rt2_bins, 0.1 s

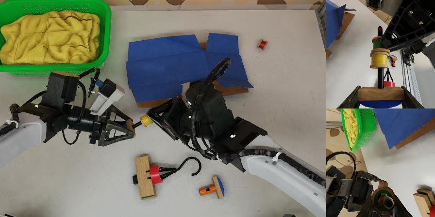R 284 -3 158, 37 75 -56, -29 -48 -83, 28. L 264 64 133, -8 -94 -34, -80 -15 59, 57. Camera 14 -27 834, 40 1 -92, 0 -100 -1

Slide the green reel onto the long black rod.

0 128 128 129 128 127 128 255 128 128 128 128 128 128 211
